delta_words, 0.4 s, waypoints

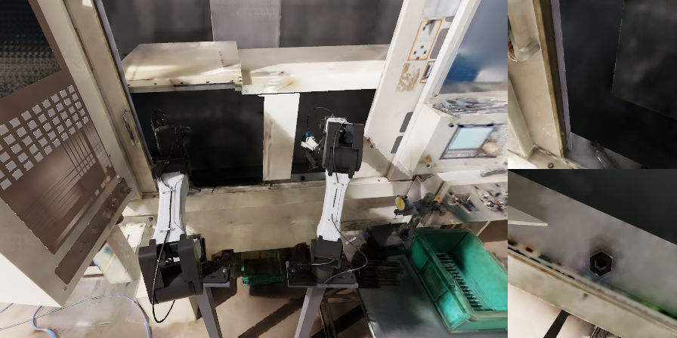R 241 669 834, -24 94 23, 87 10 49, 39. L -294 465 672, -48 33 81, 85 -4 52, 43. Camera 903, -1 63 78, 100 1 0

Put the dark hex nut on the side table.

R left 4 up 2 away 9 cw 2 open 1 L left 80 up 44 away 17 tipaway 2 ccw 6 tipleft 4 open 1
